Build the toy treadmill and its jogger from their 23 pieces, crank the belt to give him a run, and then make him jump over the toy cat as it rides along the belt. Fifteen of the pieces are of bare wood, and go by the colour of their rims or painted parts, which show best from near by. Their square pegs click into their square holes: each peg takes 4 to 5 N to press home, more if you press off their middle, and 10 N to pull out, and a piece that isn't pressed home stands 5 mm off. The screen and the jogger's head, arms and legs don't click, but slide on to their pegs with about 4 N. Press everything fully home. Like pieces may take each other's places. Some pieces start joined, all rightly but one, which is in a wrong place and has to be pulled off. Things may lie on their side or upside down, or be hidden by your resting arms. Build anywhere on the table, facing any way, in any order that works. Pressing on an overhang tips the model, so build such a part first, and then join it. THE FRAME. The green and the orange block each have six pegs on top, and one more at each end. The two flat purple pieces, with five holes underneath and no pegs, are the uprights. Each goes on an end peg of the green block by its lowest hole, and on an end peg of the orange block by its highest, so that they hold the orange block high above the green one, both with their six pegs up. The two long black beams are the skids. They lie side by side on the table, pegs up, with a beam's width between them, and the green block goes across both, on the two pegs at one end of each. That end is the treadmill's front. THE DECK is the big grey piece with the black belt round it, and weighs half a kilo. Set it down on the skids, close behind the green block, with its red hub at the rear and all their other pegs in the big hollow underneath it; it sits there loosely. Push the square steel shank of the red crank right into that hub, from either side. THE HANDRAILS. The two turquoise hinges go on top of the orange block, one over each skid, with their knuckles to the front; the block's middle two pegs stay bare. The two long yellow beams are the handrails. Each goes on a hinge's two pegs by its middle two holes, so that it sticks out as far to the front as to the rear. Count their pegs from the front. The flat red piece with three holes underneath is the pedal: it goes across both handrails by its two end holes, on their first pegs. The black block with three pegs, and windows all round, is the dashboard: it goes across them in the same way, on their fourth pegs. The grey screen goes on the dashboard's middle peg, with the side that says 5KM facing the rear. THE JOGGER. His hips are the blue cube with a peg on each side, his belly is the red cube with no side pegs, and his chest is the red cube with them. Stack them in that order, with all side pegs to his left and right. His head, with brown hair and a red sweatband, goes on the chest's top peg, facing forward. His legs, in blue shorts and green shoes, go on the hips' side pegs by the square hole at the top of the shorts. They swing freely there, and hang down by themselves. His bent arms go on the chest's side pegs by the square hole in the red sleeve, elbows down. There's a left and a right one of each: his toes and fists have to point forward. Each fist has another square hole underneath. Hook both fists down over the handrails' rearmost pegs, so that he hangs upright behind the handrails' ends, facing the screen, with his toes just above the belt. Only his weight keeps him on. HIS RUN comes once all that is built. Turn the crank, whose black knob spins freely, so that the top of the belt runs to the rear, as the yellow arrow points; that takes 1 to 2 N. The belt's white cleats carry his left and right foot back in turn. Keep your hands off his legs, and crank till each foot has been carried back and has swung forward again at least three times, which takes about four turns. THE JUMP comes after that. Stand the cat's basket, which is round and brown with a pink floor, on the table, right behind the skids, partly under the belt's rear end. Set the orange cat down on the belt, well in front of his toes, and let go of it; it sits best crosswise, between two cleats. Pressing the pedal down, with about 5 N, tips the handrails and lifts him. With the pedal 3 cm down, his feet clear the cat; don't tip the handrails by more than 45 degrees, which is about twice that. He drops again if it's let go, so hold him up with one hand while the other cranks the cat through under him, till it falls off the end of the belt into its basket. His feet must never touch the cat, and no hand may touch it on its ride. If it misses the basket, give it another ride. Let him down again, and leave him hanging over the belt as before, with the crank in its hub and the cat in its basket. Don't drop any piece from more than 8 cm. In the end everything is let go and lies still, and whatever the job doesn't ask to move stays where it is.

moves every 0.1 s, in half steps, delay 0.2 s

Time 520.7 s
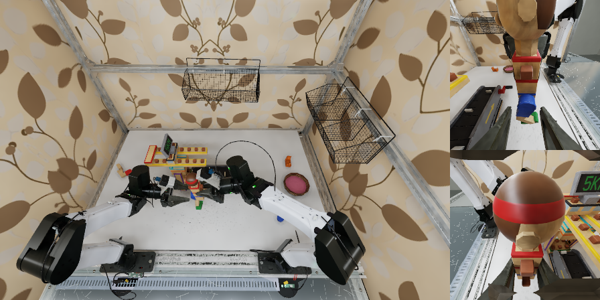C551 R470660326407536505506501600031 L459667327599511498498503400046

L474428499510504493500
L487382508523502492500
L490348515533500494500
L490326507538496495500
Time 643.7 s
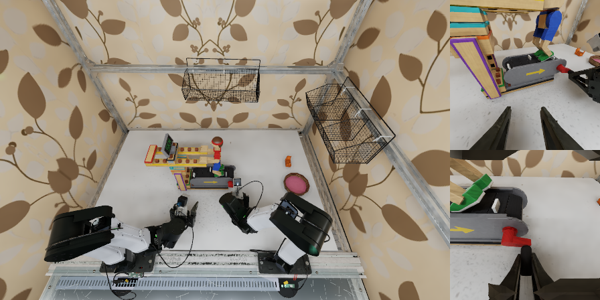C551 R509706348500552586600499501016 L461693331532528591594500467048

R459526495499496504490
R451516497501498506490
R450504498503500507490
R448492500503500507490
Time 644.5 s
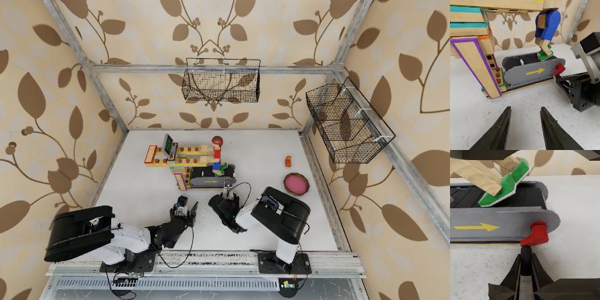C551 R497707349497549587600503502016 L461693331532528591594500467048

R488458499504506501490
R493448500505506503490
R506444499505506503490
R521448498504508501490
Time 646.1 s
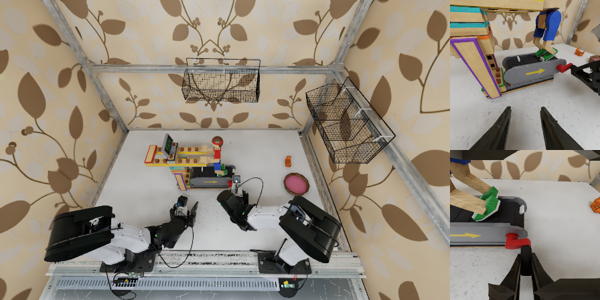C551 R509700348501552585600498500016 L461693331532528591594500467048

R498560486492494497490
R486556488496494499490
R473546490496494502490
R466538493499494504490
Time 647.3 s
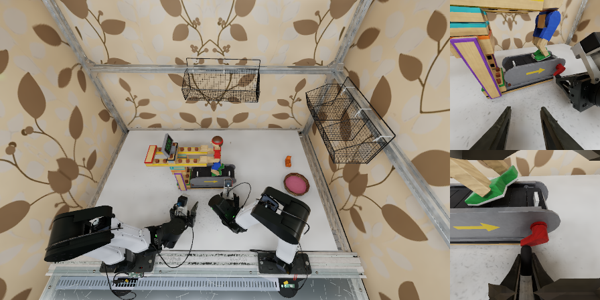C551 R497707349497549587600503502016 L461693331532528591594500467048

R488456499504506501490
R496448499505506503490
R508446499505506503490
R523450499503508500490
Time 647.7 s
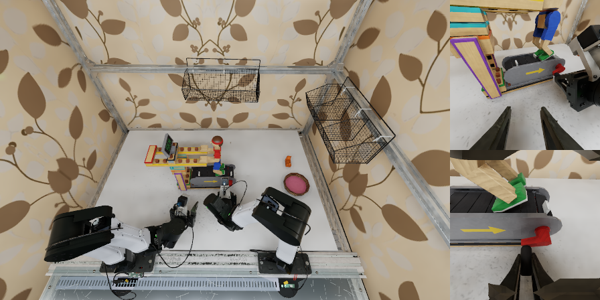C551 R496704349500550587600499500016 L461693331532528591594500467048

R537460497502508497490
R545470495500508493490
R553484494499508492490
R563496491498506489490
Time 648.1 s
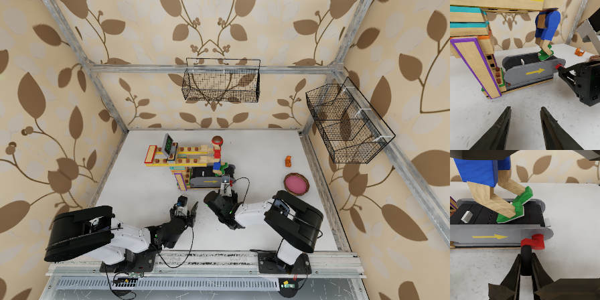C551 R497698349500550587600500500016 L461693331532528591594500467048

R565512488495504489490
R566524486494502488490
R558538485493500490490
R550546482491500491490
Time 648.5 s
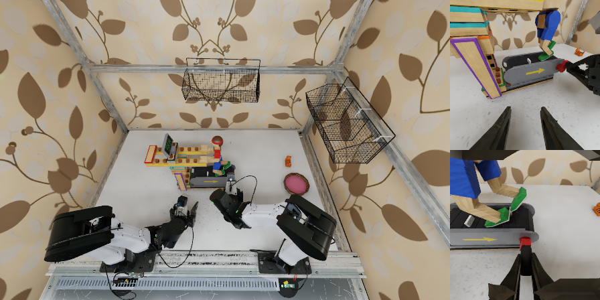C551 R505696349502551586600498499016 L461693331532528591594500467048

R538550481492498494490
R527552483491496496490
R517554483492494497490
R509558487492494497490
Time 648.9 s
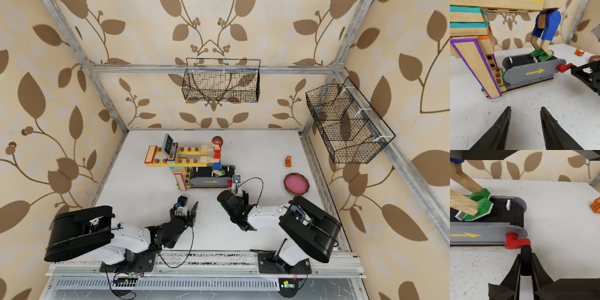C551 R510701348501552585600498500016 L461693331532528591594500467048

R496558488494494498490
R484554488494494501490
R471544492498494503490
R466536493499496504490
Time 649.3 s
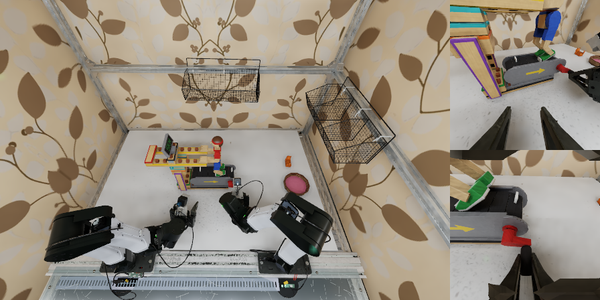C551 R509706348500552585600499501016 L461693331532528591594500467048

R457524494501496506490
R452512498501498506490
R451500500503500507490
R450490501503502507490
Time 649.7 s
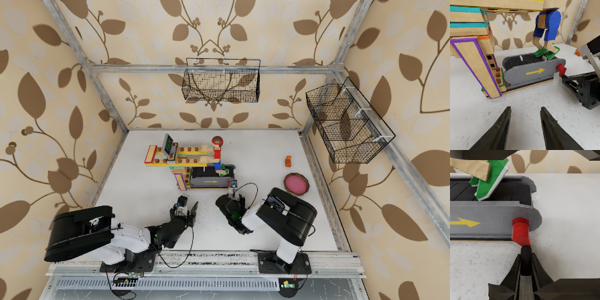C551 R504710348497551586600501502016 L461693331532528591594500467048

R456480500504504505490
R463474501505504503490
R476470500504506501490
R481464499504506501490
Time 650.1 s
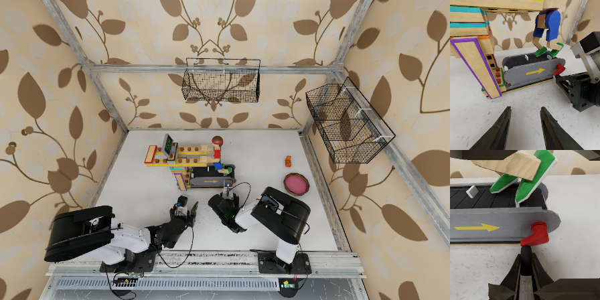C551 R497707349498549587600503501016 L461693331532528591594500467048

R487472498502504501490
R492480497
R499488494500502503490
R503494492500502500490
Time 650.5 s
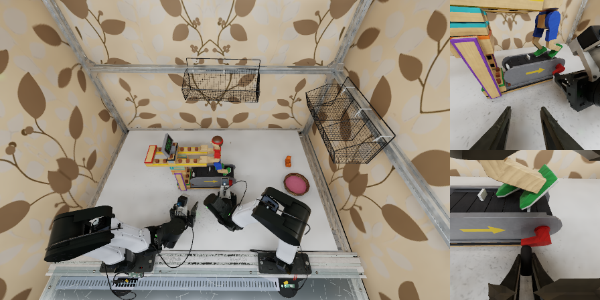C551 R496706349500550586600499500016 L461693331532528591594500467048

R503494492
R502494494
R502494494
R502494494
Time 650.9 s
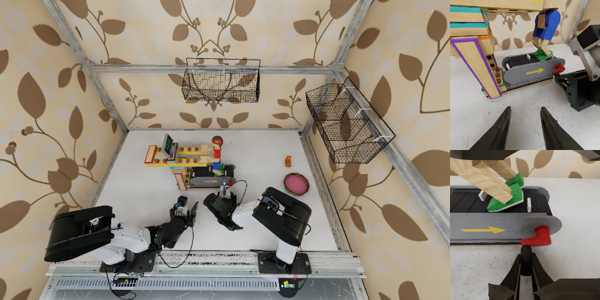C551 R496706349500551586600499500016 L461693331532528591594500467048

R502494494
R502494494
R502494494
R502496497
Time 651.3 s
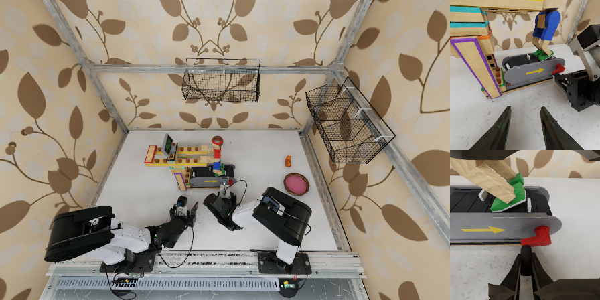C551 R496706349500551586600499500016 L461693331532528591594500467048

R503496500
R503496500
hold
hold
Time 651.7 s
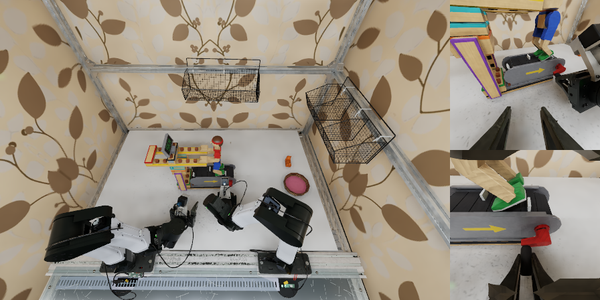C551 R496705348500551586600499500016 L461693331532528591594500467048

R503496500
R503496500
R502496501
R502496501
hold
hold
R502496501
R502496501
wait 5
R497482508505500503490
R492468514509498509490
R500460514508500506490
R506456512508502503490
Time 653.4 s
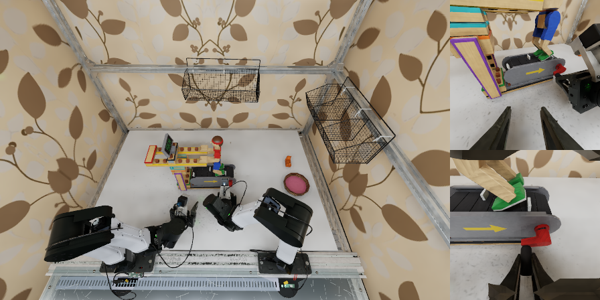C551 R496705348500551586600499500016 L461693331532528591594500467048

R519460508504502498490
R530464506502504494490
R540474506499502492490
R548484505497502490490
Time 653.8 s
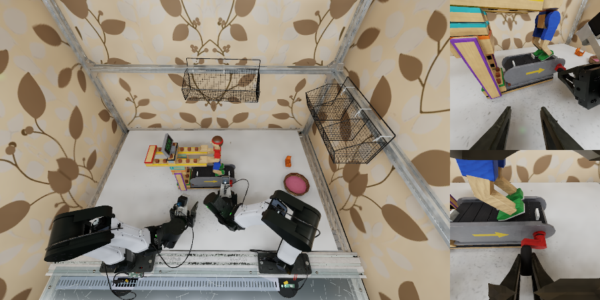C551 R497699348500549587600501500016 L461693331532528591594500467048

R555498502496502492490
R557510499494500491490
R554524497493500493490
R551532494492498494490
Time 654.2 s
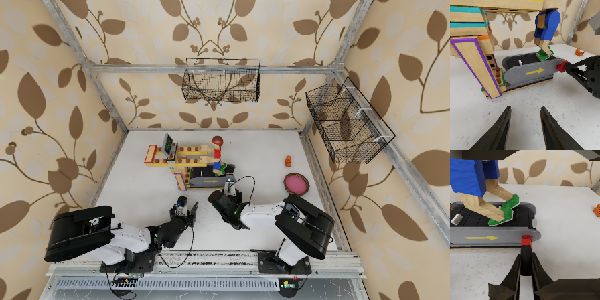C551 R504696348503550587600496499016 L461693331532528591594500467048

R541540495491494496490
R536546494491494499490
R526550494491494499490
R522554493491494499490
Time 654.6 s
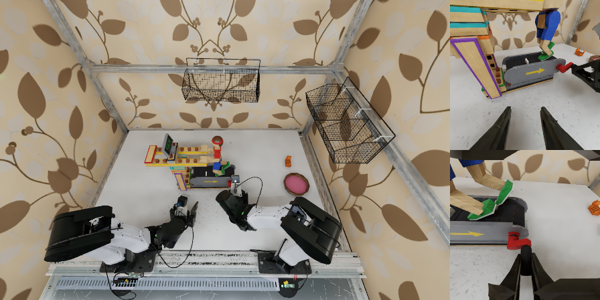C551 R509700348502552585600496500016 L461693331532528591594500467048

R512560494491494499490
R502566494491492499490
R488562496493492500490
R475554497495490504490
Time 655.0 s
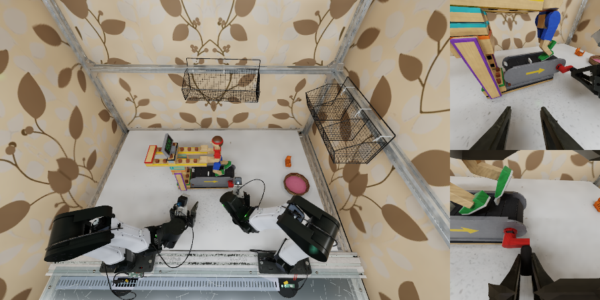C551 R510704348500552586600498502016 L461693331532528591594500467048

R462542498495490507490
R456534500497492508490
R447522502499492509490
R439510503500494510490
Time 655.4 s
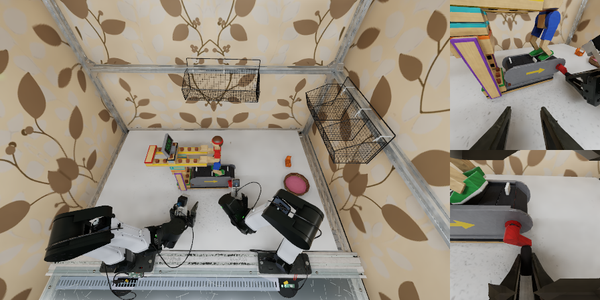C551 R507709348499551586600499502016 L461693331532528591594500467048

R440496504502494511490
R439484506504496512490
R447472509505498511490
R456464510504502508490
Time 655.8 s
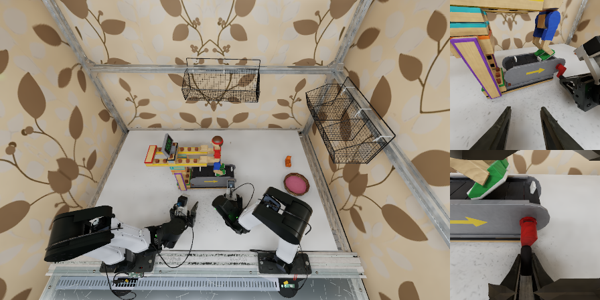C551 R501709348497551586600501503016 L461693331532528591594500467048

R476464510503504502490
R487462505503504500490
R498456506
R508454506503504500490
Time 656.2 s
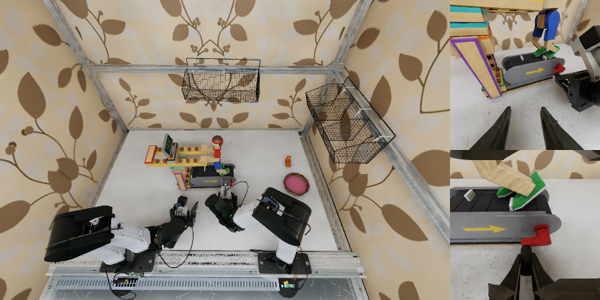C551 R496705349499549587600500501016 L461693331532528591594500467048

R521458505501504498490
R533466506499506494490
R542480503497504493490
R548488502496502492490
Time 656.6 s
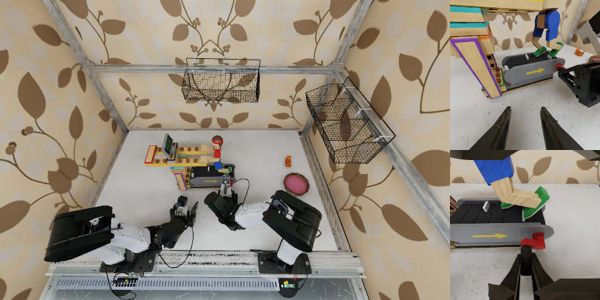C551 R497699349500549587600500500016 L461693331532528591594500467048

R553502498494502491490
R556512498493500493490
R555526495492500494490
R553536494490498493490
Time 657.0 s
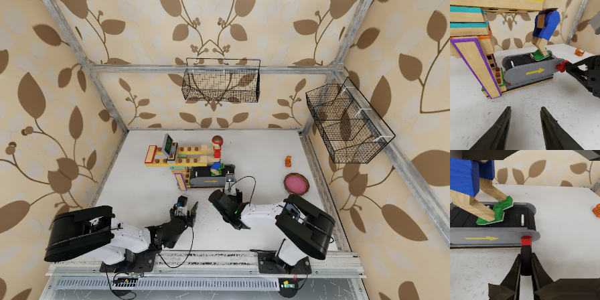C551 R503696348502550587600497499016 L461693331532528591594500467048

R542544493491496496490
R535546493491494499490
R525550493491494499490
R520556492491492499490
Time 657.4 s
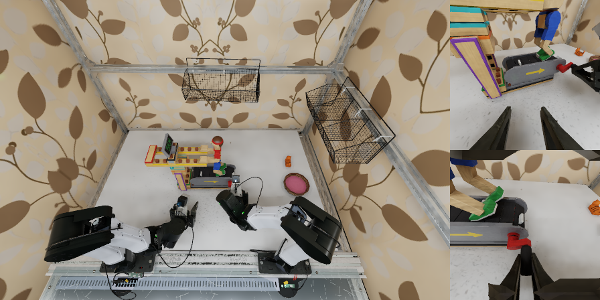C551 R509700348502552585600496500016 L461693331532528591594500467048

R509560494491492499490
R499566494491492499490
R485560497492492501490
R472552497495490504490
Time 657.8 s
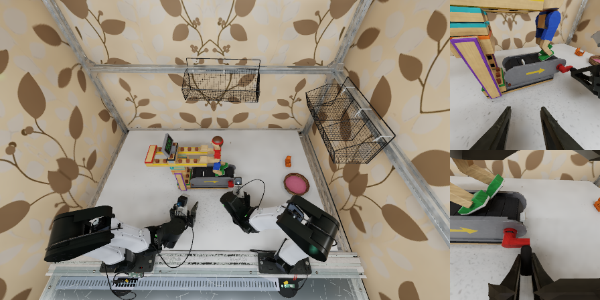C551 R510704348500552586600498502016 L461693331532528591594500467048

R461542497497490508490
R452534498497492508490
R446520501499494509490
R439508503500494510490
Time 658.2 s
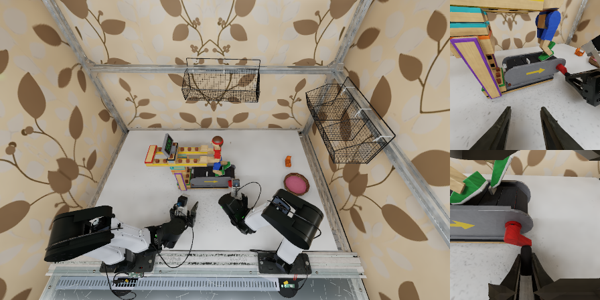C551 R508708348499551586600499502016 L461693331532528591594500467048

R438494505502494511490
R439482506504496512490
R448470507505498511490
R459464510505502506490
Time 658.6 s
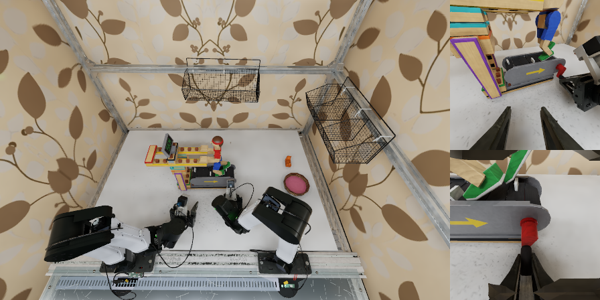C551 R500709348497550586600501502016 L461693331532528591594500467048

R479464509
R488460506502502501490
R498454506502502501490
R508454506503504500490
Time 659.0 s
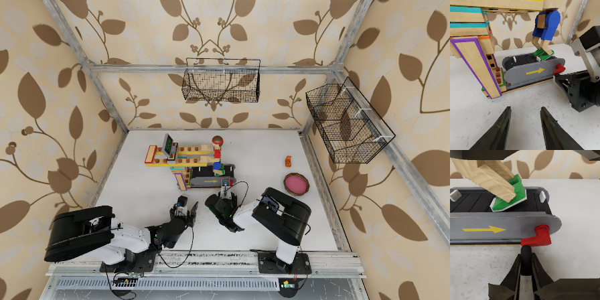C551 R496705349499549587600501501016 L461693331532528591594500467048

R524460505501506496490
R534468504500506493490
R543480501499504492490
R549490500496502492490
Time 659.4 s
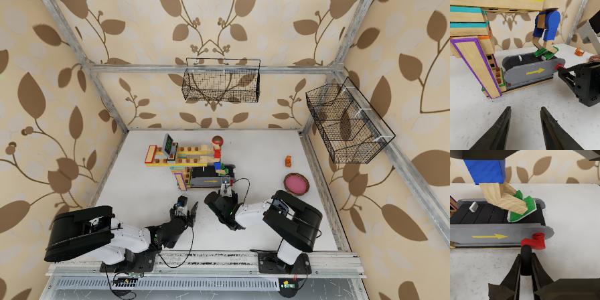C551 R498698349500549587600500500016 L461693331532528591594500467048

R554502499494502491490
R557514496491500491490
R551528494490498493490
R549536493491496496490
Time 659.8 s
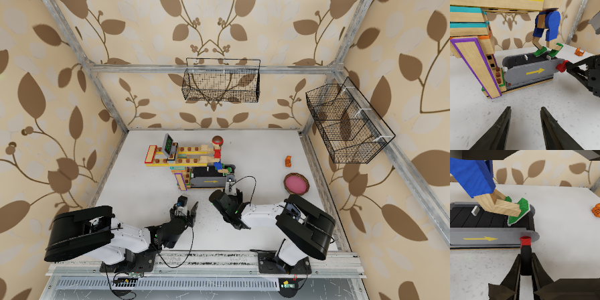C551 R504696348503550587600496499016 L461693331532528591594500467048

R540544492491494496490
R533546492492494497490
R525538493492494497490
R509516501499496502490
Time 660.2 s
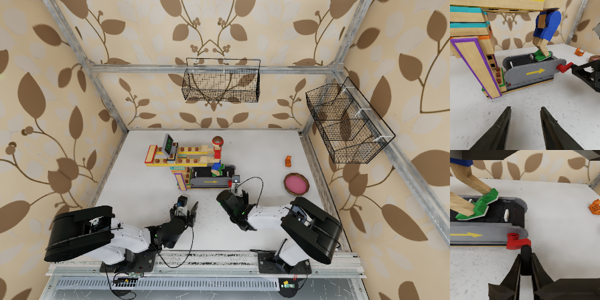C551 R509699348502552585600496500016 L461693331532528591594500467048

R495498511503498507490
R496498509503498507490
R496498509504498505490
R496500509
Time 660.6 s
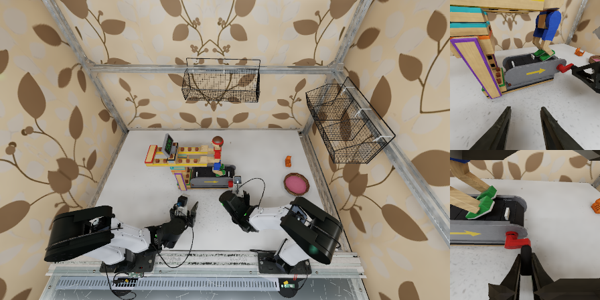C551 R510700348500551586600498501016 L461693331532528591594500467048

R497502508
R498504506
R498504506
R498504506
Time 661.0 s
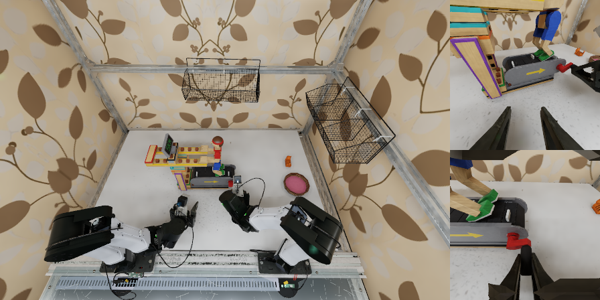C551 R509699348500550586600499501016 L461693331532528591594500467048

R499504504
R499504504
R499504504
R499504504
R499504504
R499504504
R498504503
R499504502
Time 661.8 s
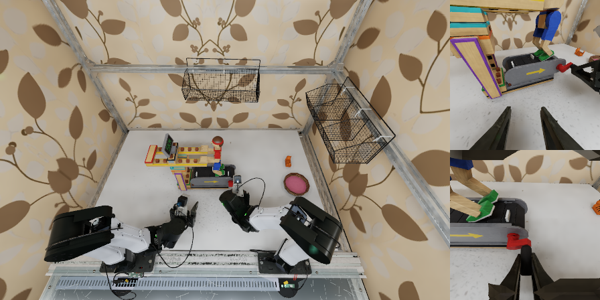C551 R509699349499550587600499501016 L461693331532528591594500467048

R500504500
R498504499
R498504499
R498504499
R498504499
R498504499
R500504500
R500504500
R500504500
R498504499
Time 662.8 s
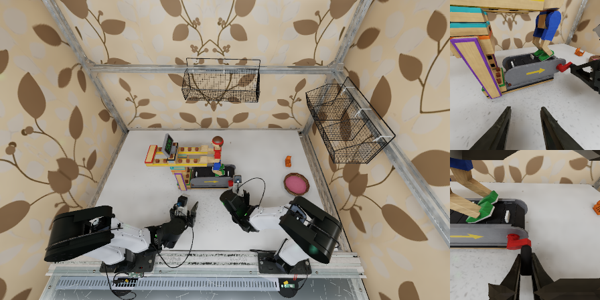C551 R509699349499549587600500501016 L461693331532528591594500467048

R498504499497498500518
R498504499497498500518
R498504499497498500515
R496508495
R497510493495496497500
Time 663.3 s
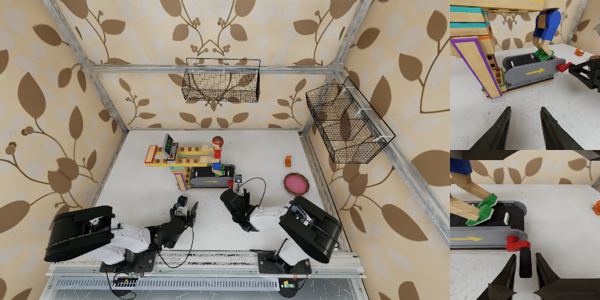C551 R510699350499548588600501500032 L461693331532528591594500467048

R497512493495496497500
R499512492493496495500
R499514492493496495500
R500514490493496495500
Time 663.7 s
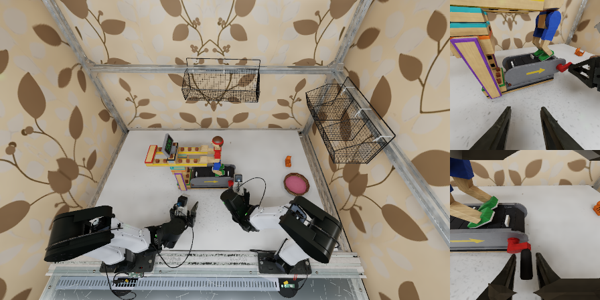C551 R509698350499548588600502500032 L461693331532528591594500467048

R500514490493496495500
R500514490493496495500
R500514490493496495500
R500514490492496494500
R500514490493496495500
R499514492493496495500
R499512492495498497500
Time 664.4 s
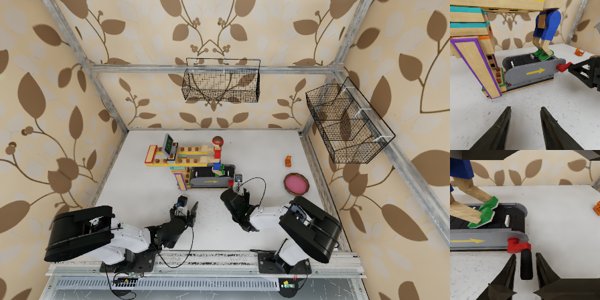C551 R509698350499548588600502501032 L461693331532528591594500467048

R500512493495498497500
R500510493495498497500
R500510493495498497500
R500510493495498497500
R500510493495498497500
R500510493495498497500
R500510493495498497500
R500510493495498497500
R499510494495498497500
R501508496
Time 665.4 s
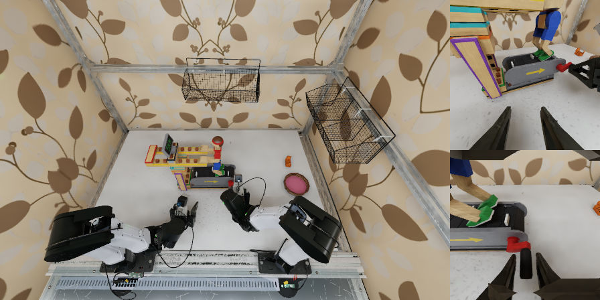C551 R510699350499549587600501501032 L461693331532528591594500467048

R500504497
hold
hold
hold
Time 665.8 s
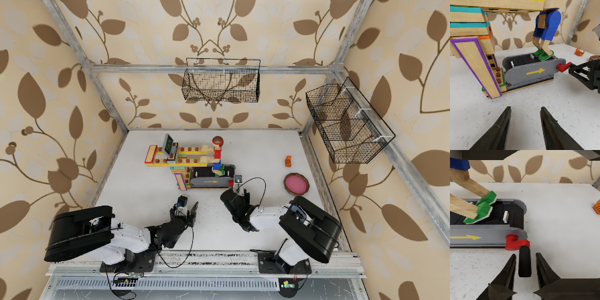C551 R510700349499550587600500501032 L461693331532528591594500467048

hold
R499486477
R498472454
R501458437
R510452434
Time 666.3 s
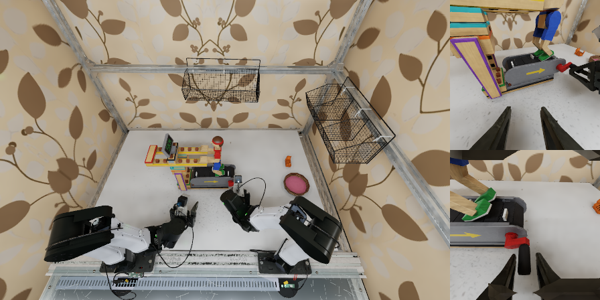C551 R509699347498551586600499503032 L461693331532528591594500467048

R534460463497518498500
R547462492491528496500
R567466526486542500500
R582468544484552506500
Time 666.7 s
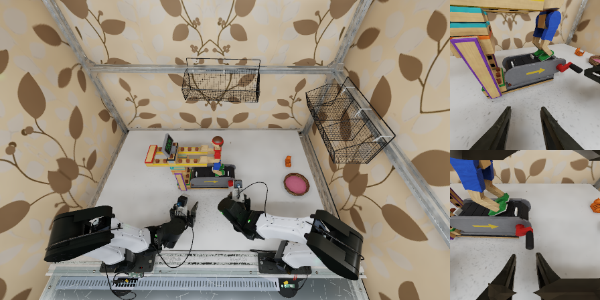C551 R508693339496551586600502503032 L461693331532528591594500467048

R611484552479566509500
R622500550472572512500
R630514538470574515500
R631520527470576518500
